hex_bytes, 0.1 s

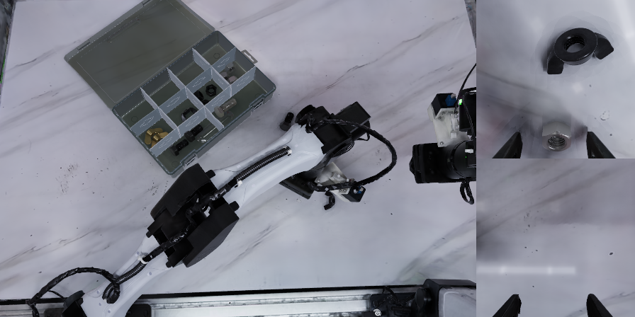R 349 774 255, -1 97 25, 100 0 6, 59. L 129 882 266, -1 100 2, -50 1 -87, 59. Camera 901, 0 94 33, 100 0 0

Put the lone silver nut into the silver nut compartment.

8008008008008008005E17FD8047FF8008008005D9
